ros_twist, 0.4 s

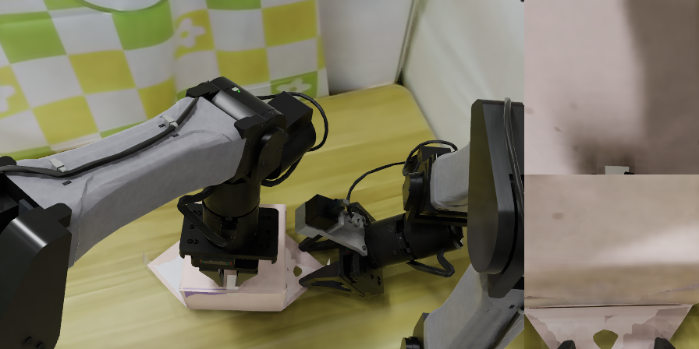R 204 -151 14, 24 79 -57, 95 -30 -1, 48. L 182 -44 79, -11 8 -99, -30 -95 -5, 16. Camera -125 0 726, 55 -15 -82, -26 -97 0

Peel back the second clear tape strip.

right_twist: {linear: {x: 0.000, y: 0.000, z: 0.000}, angular: {x: 0.00, y: 0.00, z: 0.01}}
right_gripper: {position: 0.048}
left_twist: {linear: {x: 0.000, y: -0.005, z: -0.001}, angular: {x: 0.01, y: -0.01, z: 0.01}}
left_gripper: {position: 0.009}
